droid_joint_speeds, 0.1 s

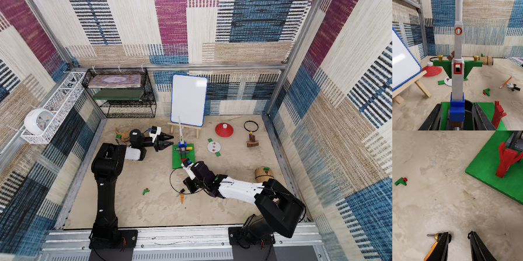R joints 48 84 38 0 -6 13, 238 -18 66, 37 59 -72, 66 -71 -24, 24. L joints -9 135 73 71 78 -8, 448 67 127, 4 -100 3, -100 -4 1, 37. Camera -107 -65 902, 62 -1 -78, -2 -100 -1

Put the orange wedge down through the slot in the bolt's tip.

[0.58, 0.14, 0.40, -0.83, 0.58, 0.94, 0.75, 0.00, 0.00, 0.00, 0.00, 0.00, 0.00, 0.59]
